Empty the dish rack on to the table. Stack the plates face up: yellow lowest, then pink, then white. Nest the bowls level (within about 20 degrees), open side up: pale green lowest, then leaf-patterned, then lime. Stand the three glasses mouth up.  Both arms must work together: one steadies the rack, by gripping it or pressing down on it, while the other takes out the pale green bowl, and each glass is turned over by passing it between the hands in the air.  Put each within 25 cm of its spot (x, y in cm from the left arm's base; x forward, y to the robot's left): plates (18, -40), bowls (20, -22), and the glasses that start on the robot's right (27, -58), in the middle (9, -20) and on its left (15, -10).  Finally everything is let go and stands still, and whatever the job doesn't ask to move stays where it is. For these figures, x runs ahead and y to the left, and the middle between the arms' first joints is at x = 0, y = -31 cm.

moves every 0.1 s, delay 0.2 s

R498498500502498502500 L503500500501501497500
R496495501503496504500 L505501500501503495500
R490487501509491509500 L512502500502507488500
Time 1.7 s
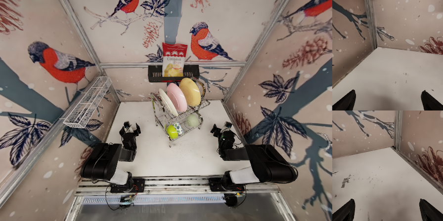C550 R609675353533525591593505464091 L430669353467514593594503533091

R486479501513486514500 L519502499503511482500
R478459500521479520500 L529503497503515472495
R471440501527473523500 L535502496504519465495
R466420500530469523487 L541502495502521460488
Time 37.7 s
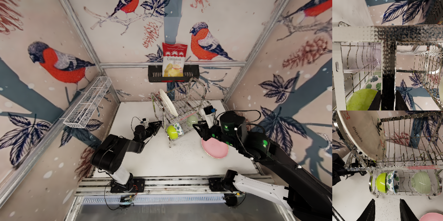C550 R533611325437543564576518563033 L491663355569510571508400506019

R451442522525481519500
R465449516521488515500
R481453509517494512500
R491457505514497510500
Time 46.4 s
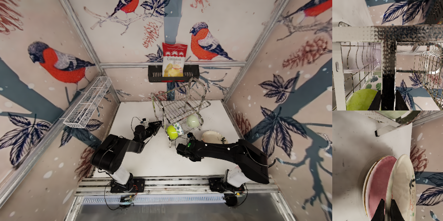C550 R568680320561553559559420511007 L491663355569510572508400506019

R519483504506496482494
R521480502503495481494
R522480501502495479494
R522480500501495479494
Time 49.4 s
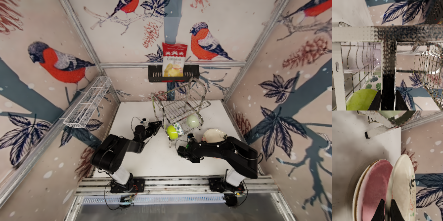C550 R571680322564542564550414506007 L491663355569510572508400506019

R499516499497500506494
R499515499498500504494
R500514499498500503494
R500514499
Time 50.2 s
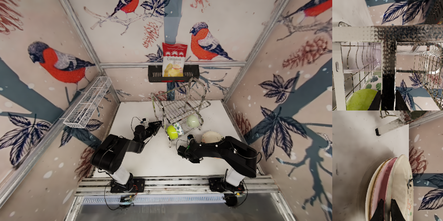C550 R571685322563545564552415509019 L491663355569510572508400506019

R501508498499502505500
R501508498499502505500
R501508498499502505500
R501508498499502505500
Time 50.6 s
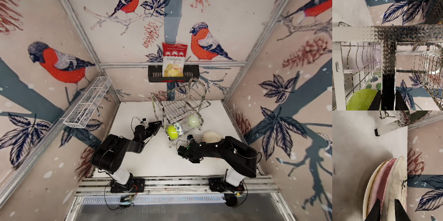C550 R571685322563545564551415509018 L491663355569510572508400506019

R501508498499502505500
R501508498499502505500
R501507497499502505500
R500507497499502504500
R500507497498501503500
R499506497498501503500
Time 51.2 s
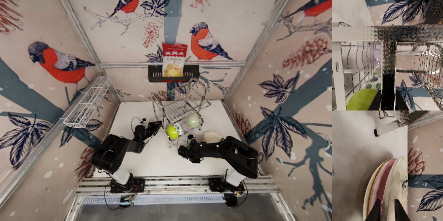C550 R572685323562545564553416508018 L491663355569510572508400506019

R499505497498501502500
R499505497498501502500
R499505497
R499504498
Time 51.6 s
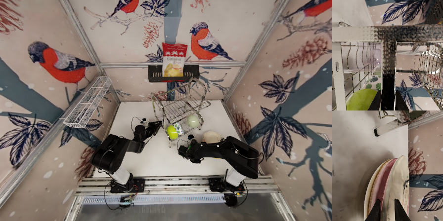C550 R572686322562546564554416508017 L491663355569510572508400506019

R499504498
R499504498
R499503498
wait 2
R496497497
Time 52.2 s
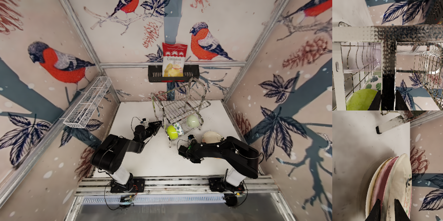C550 R572687322562548562555417509017 L491663355569510572508400506019

R492494493
R486486486
R479479481
R475467479500499503500
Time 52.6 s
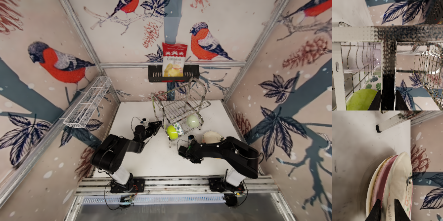C550 R570686319562550561556418510017 L491663355569510572508400506019

R476457479500500507500
R490456489497500515500
R500459499494500523500
R508465510494497530500
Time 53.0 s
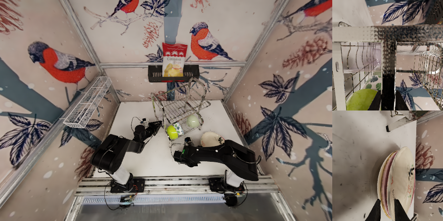C550 R561681312556559558565425513017 L491663355569510572508400506019

R510474518494494532500
R508480525497489533505
R503479531500485535505
R499477536505481535505
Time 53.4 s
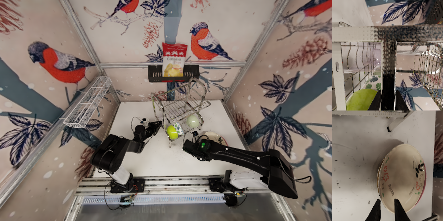C550 R566673314530582549590458513019 L491663355569510572508400506019

R496474538509479534500
R492475537512477530500
R490476536513476527500
R488476535514476526500
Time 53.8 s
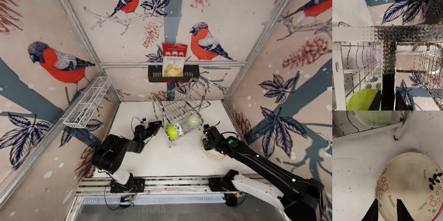C550 R571671324490587549598499521024 L491663355569510572508400506019

R489474534515476525500
R489474534516477525506
R491475533516477525506
R493473534518478526500
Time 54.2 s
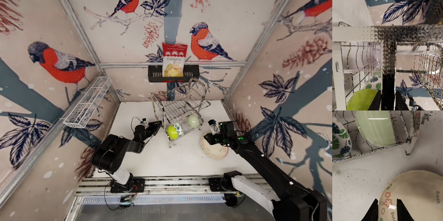C550 R571669331462579549592524532027 L491663355569510572508400506019

R496470534521479526500
R499466535524480526500
R502463536527481525500
R504463537530482523500
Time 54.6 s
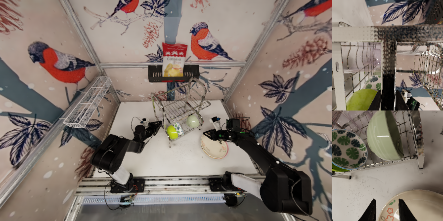C550 R572669338434560545575549544030 L491663355569510572508400506019

R505466536532482522500
R500470530529485515500
R496474526526488509500
R495475518521492503500
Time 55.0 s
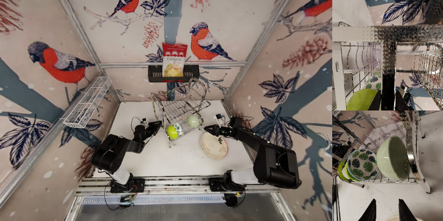C550 R573667347416533543554560560030 L491663355569510572508400506019

R498477515517496500500
R500481512513498498500
R501485510510499497500
R501488509508500497500
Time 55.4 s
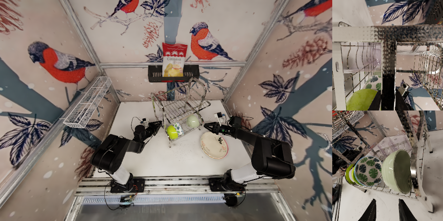C550 R572663349412523542547555569030 L491663355569510572508400506019

R501489509508500497500
R501490508507500497500
R500493505505500497500
R500496503502500498500
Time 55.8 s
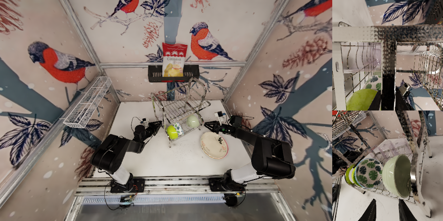C550 R572661351412522542547551572030 L491663355569510572508400506019

hold
hold
hold
hold
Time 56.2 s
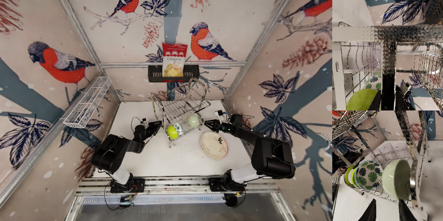C550 R572660352412521542547548574030 L491663355569510572508400506019

hold
hold
hold
hold
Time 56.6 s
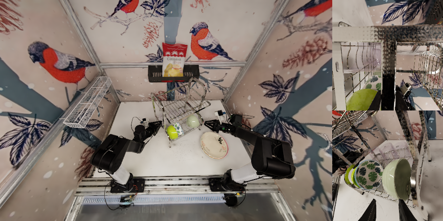C550 R572660351412522542547549573030 L491663355569510572508400506019

hold
hold
hold
hold
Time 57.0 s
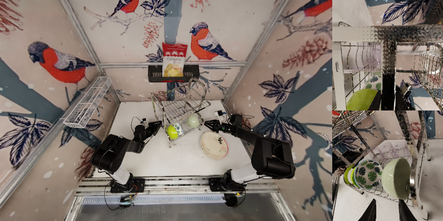C550 R572660352412522543548549573030 L491663355569510572508400506019

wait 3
R495502504
R491503507500498501500
R484506512499497502500
R483509515498497503500
R488511515497499503500
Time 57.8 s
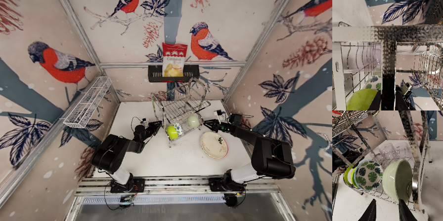C550 R569660353411521540545547576030 L491663355569510572508400506019

R490511513497500502500
R492508511
R493508509
R494509508
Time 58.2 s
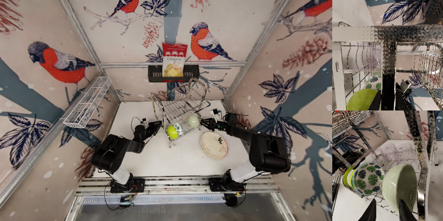C550 R565661355410521538543548576030 L491663355569510572508400506019

R494510508497502501500
R493511507497502501500
R495511506497502501500
R496512505497502501500
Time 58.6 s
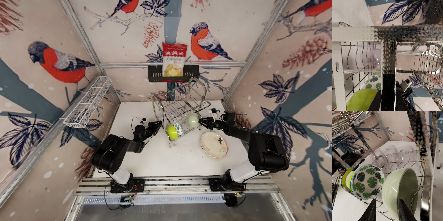C550 R562660357410520539543547577030 L491663355569510572508400506019

R495514504496502501500
R494515504496501501500
R496516502495501501500
R498516501495501501500
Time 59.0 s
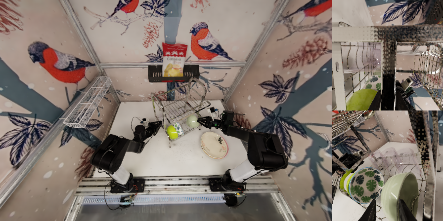C550 R561660359410519539544546577030 L491663355569510572508400506019

R498516500494501501500
R498516499494501501500
R498516499494501501500
R498516499494500501500
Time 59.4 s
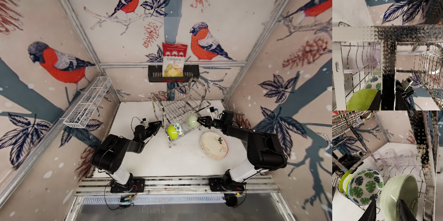C550 R561660359410519540544546577030 L491663355569510572508400506019

R499516498495500500500
R500512497496500500500
R501503498
hold
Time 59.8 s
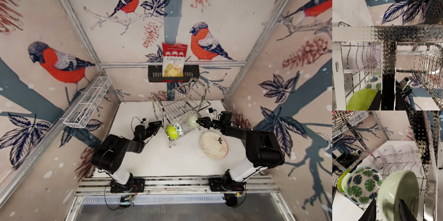C550 R560664359410521539544550575030 L491663355569510572508400506019

hold
hold
R501498500
R501498500
R501498500
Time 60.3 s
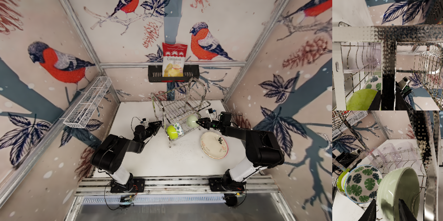C550 R560665359410521539544551574030 L491663355569510572508400506019

R501498500
R500498500
R500498500
R500498500
R496498499501501501500
R491498498500501502500
R487498497499501503488
R483495498500501504488
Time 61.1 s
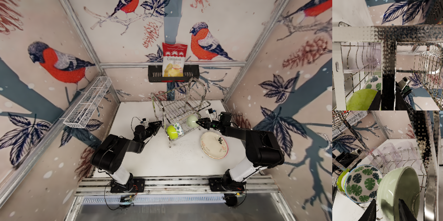C550 R559665358410521539544552573030 L491663355569510572508400506019

R479494495499500506485
R476497492497499506490
R479498495497501505492
R485499499498503505500
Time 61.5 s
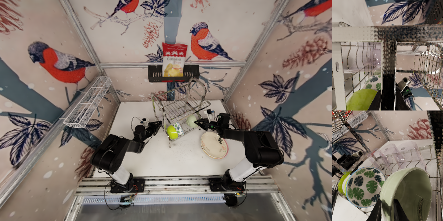C550 R554665357409518538542554573011 L491663355569510572508400506019

R489501500498503503490
R495499501499501503494
R496498501500500502494
R496498500501499502494
